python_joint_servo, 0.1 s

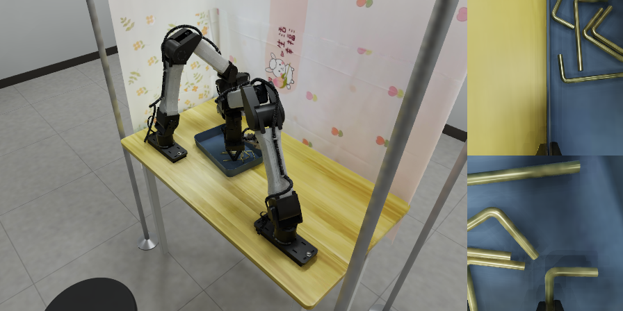R joints 69 125 93 -61 0 105, 142 65 26, -2 -5 -100, -58 -81 5, 4. L joints -6 104 59 -52 34 92, 262 186 46, -16 -55 -82, -99 13 10, 2. Camera -574 -718 890, 52 58 -63, 74 -67 0
right.servo_j([1.210, 2.186, 1.632, -1.064, 0.001, 1.833])
right.gripper.move(0.004)
left.servo_j([-0.109, 1.819, 1.035, -0.912, 0.599, 1.603])
left.gripper.move(0.002)

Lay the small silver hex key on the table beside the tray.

right.servo_j([1.199, 2.106, 1.702, -1.190, 0.003, 1.821])
right.gripper.move(0.000)
left.gripper.move(0.000)
